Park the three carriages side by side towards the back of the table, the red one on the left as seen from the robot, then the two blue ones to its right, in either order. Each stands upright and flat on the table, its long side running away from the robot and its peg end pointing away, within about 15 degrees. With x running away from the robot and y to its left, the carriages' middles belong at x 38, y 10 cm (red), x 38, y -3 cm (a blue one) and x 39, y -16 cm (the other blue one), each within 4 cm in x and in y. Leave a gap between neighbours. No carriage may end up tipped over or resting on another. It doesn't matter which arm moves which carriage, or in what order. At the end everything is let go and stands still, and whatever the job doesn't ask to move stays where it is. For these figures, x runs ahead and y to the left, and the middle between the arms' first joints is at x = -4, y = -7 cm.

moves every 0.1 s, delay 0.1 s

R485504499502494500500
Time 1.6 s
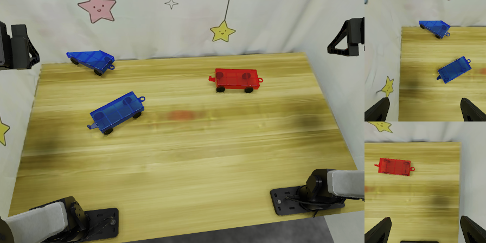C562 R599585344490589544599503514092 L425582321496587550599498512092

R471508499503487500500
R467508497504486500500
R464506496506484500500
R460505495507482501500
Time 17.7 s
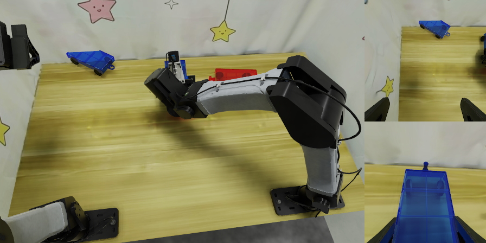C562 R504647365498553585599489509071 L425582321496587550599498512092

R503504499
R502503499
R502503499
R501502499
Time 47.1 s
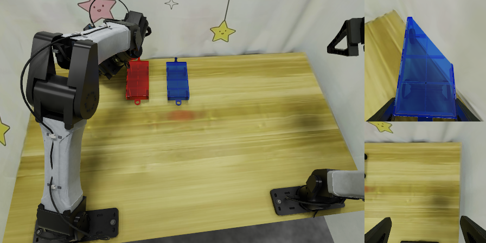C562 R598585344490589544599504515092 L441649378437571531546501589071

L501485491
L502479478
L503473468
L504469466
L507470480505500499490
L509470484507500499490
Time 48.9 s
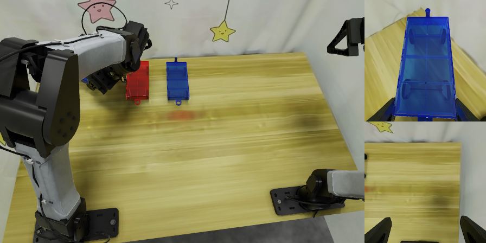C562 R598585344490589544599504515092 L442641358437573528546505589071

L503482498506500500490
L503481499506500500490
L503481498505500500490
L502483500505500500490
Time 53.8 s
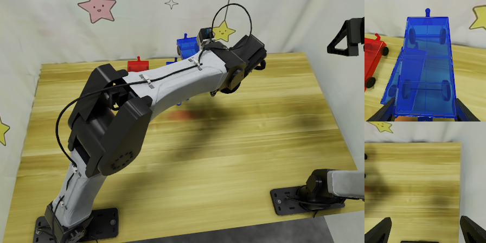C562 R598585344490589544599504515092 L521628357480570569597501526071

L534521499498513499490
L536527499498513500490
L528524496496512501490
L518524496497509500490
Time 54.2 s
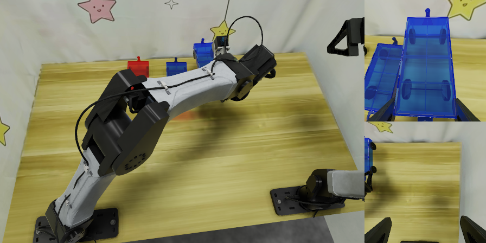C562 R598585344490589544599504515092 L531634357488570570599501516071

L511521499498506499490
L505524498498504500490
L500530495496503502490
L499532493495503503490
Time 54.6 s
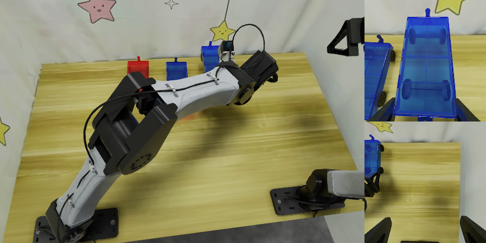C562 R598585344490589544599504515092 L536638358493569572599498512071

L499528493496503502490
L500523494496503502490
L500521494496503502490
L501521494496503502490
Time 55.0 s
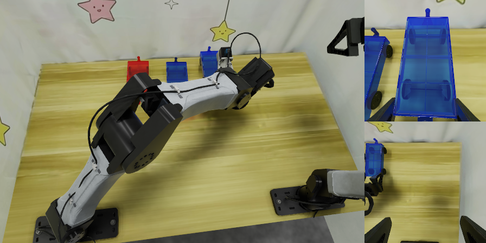C562 R598585344490589544599504515092 L535643358492570571599499512071

L501522494497503501490
L500520494497503501490
L499518493496503502490
L499515494496503502490
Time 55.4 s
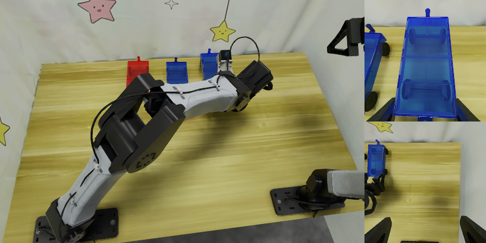C562 R598585344490589544599504515092 L536645358492569572599499511071

L499514494496503502490
L499513494496503502490
L499513494496503501490
L499511495497502501490
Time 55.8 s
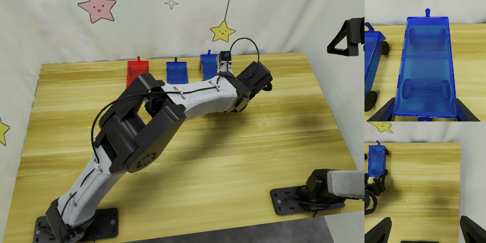C562 R598585344490589544599504515092 L536646357492570571599500510071

L500507497
L501502499
hold
hold
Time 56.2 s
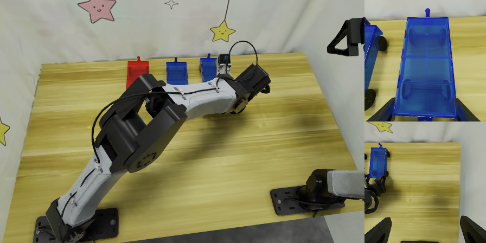C562 R598585344490589544599504515092 L536648357493571570600501509071

L500501499500501500522
L500501499500500500522
L499501499499500500519
hold
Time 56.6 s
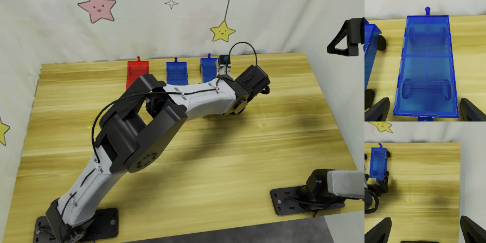C562 R598585344490589544599504515092 L536649356493571570600501509092

hold
hold
L501489503
L503480505
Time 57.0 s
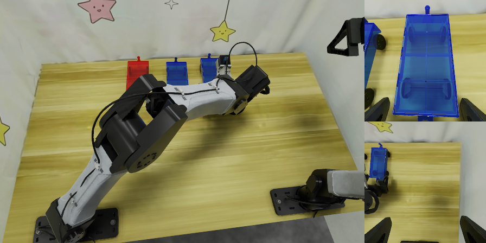C562 R598585344490589544599504515092 L535649356493572569600502508092

L507467507
L508460509503500496500
L506458507503500497500
L504455506503500497500
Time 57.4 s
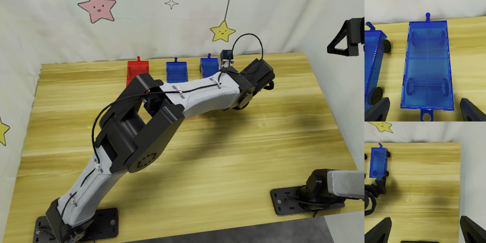C562 R598585344490589544599504515092 L535644356491574567600505508092

L489450501504500496500
L473449496504500495500
L460453492504499495500
L458456493505499494500
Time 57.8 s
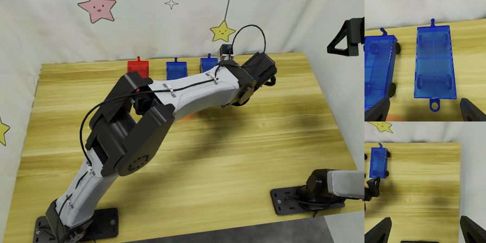C562 R598585344490589544599504515092 L531636353491574567600506507092

L456467494504499496500
L456476492502500498500
L457479491
L458478491503500497500
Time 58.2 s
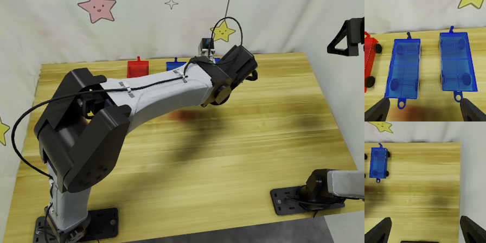C562 R598585344490589544599504515092 L518630349492573568600504508092

L458477491503500497500
L457477490503500497500
L458479490503501497500
L458480490503501498500
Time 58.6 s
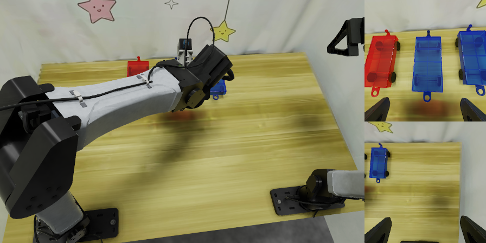C562 R598585344490589544599504515092 L504627345492573568600503509092

L458481490502501498500
L461482491502501498500
L473484495503501498500
L479486495503501498500
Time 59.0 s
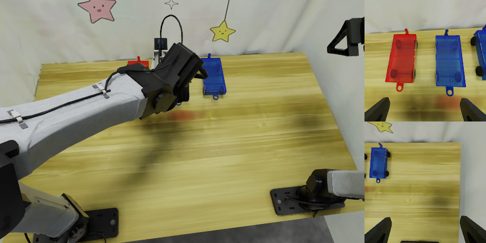C562 R598585344490589544599504515092 L490624341492573568600503509092

L480488496502501498500
L479489496502501498500
L482487497503500498500
L485488497503501498500
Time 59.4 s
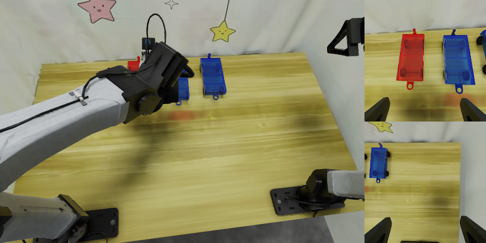C562 R598585344490589544599504515092 L484623339492573568600503508092

L487490497502500498500
L488490498502500498500
L489490498503500498500
L488491498502500498500
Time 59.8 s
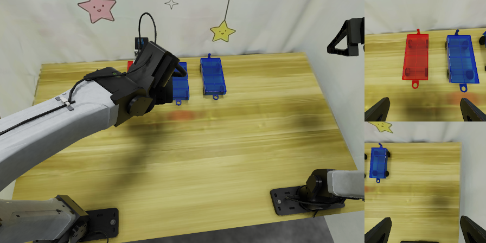C562 R598585344490589544599504515092 L481622338493573568600502508092

L488490498502500498500
L492490499503500498500
L494492499
L496493500
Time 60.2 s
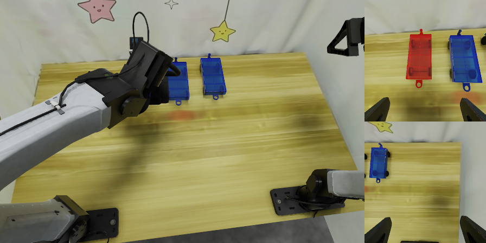C562 R598585344490589544599504515092 L479621338493573568600502508092

L496493500
L497492501502500498500
L497492501502500498500
L497492501502500498500
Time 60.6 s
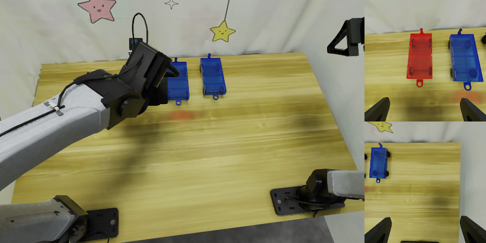C562 R598585344490589544599504515092 L479621338493573568600502508092

L499494501
L499497501
L500500500
hold
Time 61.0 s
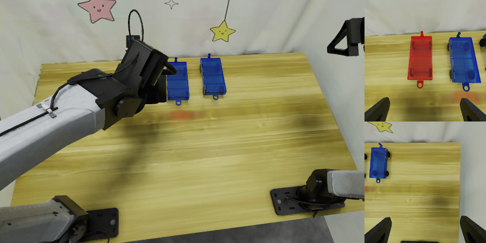C562 R598585344490589544599504515092 L478619338494572569600501508092

hold
hold
hold
hold
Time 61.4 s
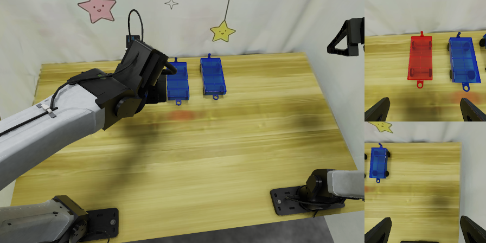C562 R598585344490589544599504515092 L478619338494572569600501508092

hold
hold
hold
hold
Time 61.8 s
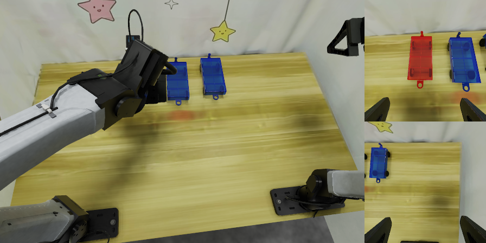C562 R598585344490589544599504515092 L478619338494572569600501508092

hold
hold
hold
hold
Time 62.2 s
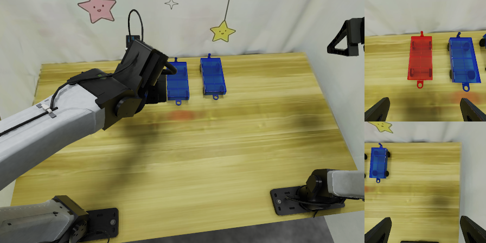C562 R598585344490589544599504515092 L478619338494572569600501508092

done
